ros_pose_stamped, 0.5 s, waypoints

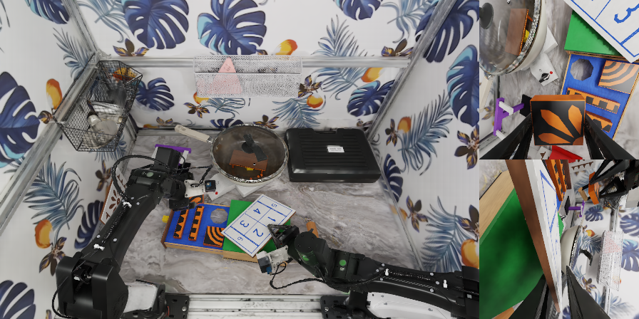R 194 -52 154, 70 57 -43, 34 26 90, 22. L 303 203 185, 37 -33 -87, -93 -11 -35, 64. Camera -122 54 902, 62 0 -78, 0 -100 1
right_pose: {position: {x: 0.1937, y: -0.0524, z: 0.1541}, orientation: {x: 0.368, y: 0.762, z: 0.484, w: 0.223}}
right_gripper: {position: 0.0224}
left_pose: {position: {x: 0.3030, y: 0.2029, z: 0.1851}, orientation: {x: -0.700, y: 0.667, z: -0.254, w: 0.010}}
left_gripper: {position: 0.0637}

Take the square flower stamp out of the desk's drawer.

right_pose: {position: {x: 0.1732, y: -0.0718, z: 0.1224}, orientation: {x: 0.382, y: 0.797, z: 0.420, w: 0.205}}
right_gripper: {position: 0.0273}
left_pose: {position: {x: 0.3033, y: 0.2027, z: 0.1851}, orientation: {x: -0.700, y: 0.667, z: -0.255, w: 0.010}}
left_gripper: {position: 0.0225}
